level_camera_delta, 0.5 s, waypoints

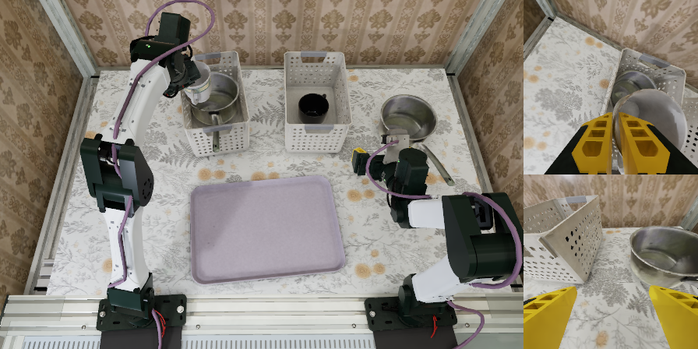R 298 869 547, -13 40 91, 99 6 11, 94. L -209 754 683, -9 84 53, 88 -18 44, 7. Camera 956, 0 88 48, 100 0 0

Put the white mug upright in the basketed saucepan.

R500500500 L520468540519510501493
